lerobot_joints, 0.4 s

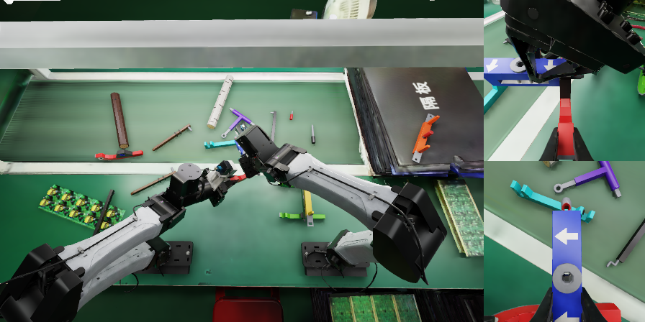R joints 46 91 60 -30 8 13, 284 -10 113, 43 25 -87, 51 -86 0, 26. L joints -36 62 16 14 20 12, 214 44 106, 44 -74 -51, -86 -52 1, 14. Camera 3 5 773, 38 2 -92, 1 -100 -2
{"right_j1.pos": 46.0, "right_j2.pos": 91.0, "right_j3.pos": 60.5, "right_j4.pos": -30.3, "right_j5.pos": 7.8, "right_j6.pos": 13.1, "right_grip.pos": 27, "left_j1.pos": -35.8, "left_j2.pos": 62.3, "left_j3.pos": 16.0, "left_j4.pos": 13.6, "left_j5.pos": 20.1, "left_j6.pos": 11.6, "left_grip.pos": 15}

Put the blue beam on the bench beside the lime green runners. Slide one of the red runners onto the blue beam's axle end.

{"right_j1.pos": 46.1, "right_j2.pos": 91.2, "right_j3.pos": 60.7, "right_j4.pos": -30.2, "right_j5.pos": 7.7, "right_j6.pos": 13.4, "right_grip.pos": 0, "left_j1.pos": -35.8, "left_j2.pos": 62.5, "left_j3.pos": 15.8, "left_j4.pos": 12.6, "left_j5.pos": 20.3, "left_j6.pos": 11.7, "left_grip.pos": 30}
